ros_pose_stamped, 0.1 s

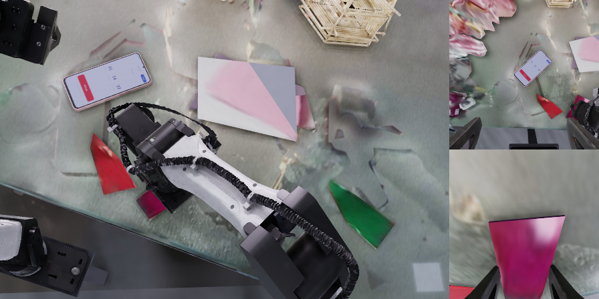R 191 89 14, -2 1 -100, -50 -87 0, 50. L 275 321 314, 47 -1 -89, -1 -100 1, 94. Camera 9 5 862, 33 1 -94, 30 -95 10
right_pose: {position: {x: 0.1906, y: 0.0891, z: 0.0142}, orientation: {x: -0.966, y: 0.257, z: 0.014, w: 0.004}}
right_gripper: {position: 0.0503}
left_pose: {position: {x: 0.2752, y: 0.3209, z: 0.3136}, orientation: {x: 0.971, y: -0.006, z: 0.240, w: 0.005}}
left_gripper: {position: 0.0940}

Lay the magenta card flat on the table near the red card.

right_pose: {position: {x: 0.1927, y: 0.0883, z: 0.0152}, orientation: {x: -0.966, y: 0.257, z: 0.010, w: 0.004}}
right_gripper: {position: 0.0392}
